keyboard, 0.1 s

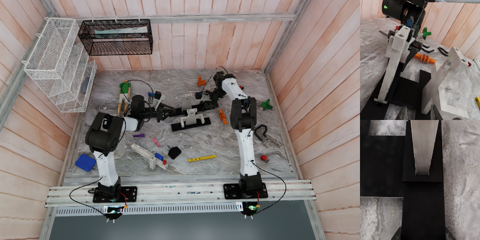R 119 952 621, -60 79 -13, -21 0 98, 40. L -48 849 536, 97 14 22, 26 -38 -89, 24. Camera 966, -1 87 49, 100 1 0

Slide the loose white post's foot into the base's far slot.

R> a4 x40 L> a3 f3 s6 k5 q2 j2 x1
